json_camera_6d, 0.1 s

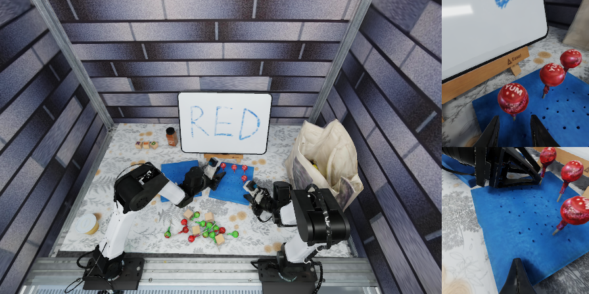R 110 216 914, -68 -9 73, 60 -64 48, 0. L 0 115 986, 67 -33 67, 72 54 -45, 35. Camera 873, 0 -64 -77
{"right": {"position": [0.110, 0.216, 0.914], "rotation": [-0.425, -0.765, -0.483, 0.603, -0.638, 0.480], "gripper": 0.000}, "left": {"position": [0.000, 0.115, 0.986], "rotation": [0.212, -0.776, -0.595, 0.716, 0.537, -0.446], "gripper": 0.035}}

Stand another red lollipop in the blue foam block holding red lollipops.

{"right": {"position": [0.112, 0.230, 0.917], "rotation": [-0.435, -0.794, -0.425, 0.615, -0.607, 0.504], "gripper": 0.000}, "left": {"position": [0.004, 0.089, 0.965], "rotation": [0.142, -0.735, -0.663, 0.722, 0.535, -0.438], "gripper": 0.035}}
